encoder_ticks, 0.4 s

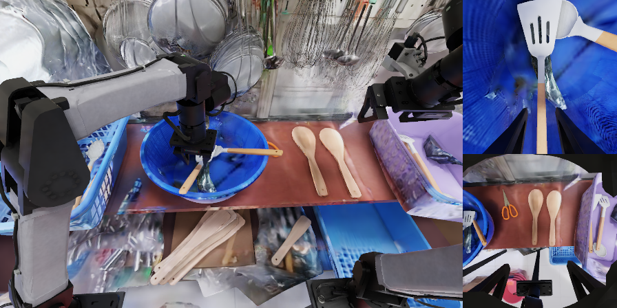R joints -14 77 98 -85 -6 -12, 273 -356 291, 43 1 -90, 0 -100 -1, 92. L joints -41 119 113 -83 0 -32, 306 50 124, 1 2 -100, -17 -99 -2, 44. Camera -69 -5 558, 67 -6 -74, -6 -100 3
1890,2928,3160,1081,1980,1909,92,1583,3407,3328,1106,2044,1689,44

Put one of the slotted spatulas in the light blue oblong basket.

1890,2928,3160,1081,1980,1909,92,1580,3394,3317,1112,2050,1684,44
